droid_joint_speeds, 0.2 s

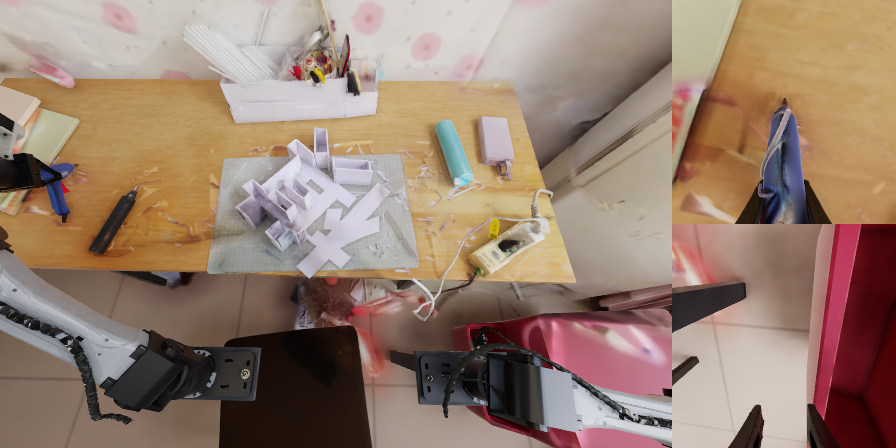R joints -101 188 66 25 1 -104, -34 -422 341, 1 12 -99, 6 -99 -12, 33. L joints 52 138 118 -48 20 38, 382 653 788, 48 7 -88, 18 -98 2, 25. Camera 56 -1 1291, 40 1 -92, 2 -100 -1

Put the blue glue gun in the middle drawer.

[0.02, -0.49, -0.47, -0.05, 0.01, 0.01, 0.65, -0.01, -0.03, 0.21, -0.25, 0.00, -0.01, 1.00]
